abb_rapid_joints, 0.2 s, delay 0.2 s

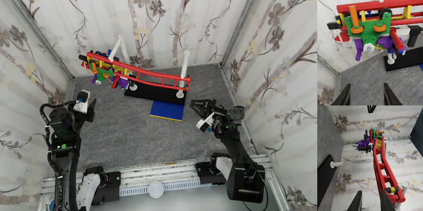R joints -12 55 22 54 -75 -66, 249 -192 294, 44 89 8, 2 -10 99, 25. L joints 4 45 53 -22 18 23, 295 276 346, 94 -23 -25, -30 -89 -35, 45. Camera -129 -4 961, 50 -3 -86, -10 -99 -2
T_ROB_R: MoveAbsJ [-12.4,54.7,21.9,54.1,-75.5,-66.3], vmax, fine, tool0;
T_ROB_R: g_MoveTo 25.4;
T_ROB_L: MoveAbsJ [3.9,44.6,52.8,-22.3,17.6,23.3], vmax, fine, tool0;
T_ROB_L: g_MoveTo 45.1;

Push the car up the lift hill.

Stop;
